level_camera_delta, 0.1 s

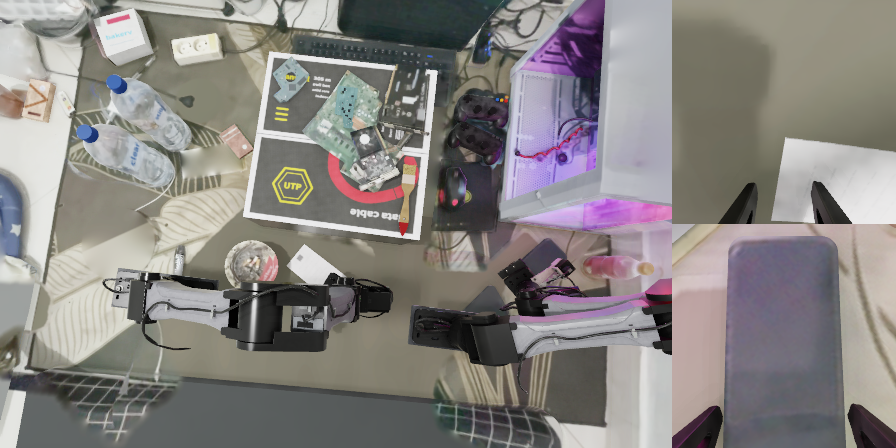R 517 1013 -40, 38 87 32, 64 0 -77, 92. L 24 1014 -73, -2 100 0, -86 -2 51, 40. Camera 1028, 1 99 10, 100 -1 0

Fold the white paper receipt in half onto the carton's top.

R498501500500499501498 L502505500500500499499
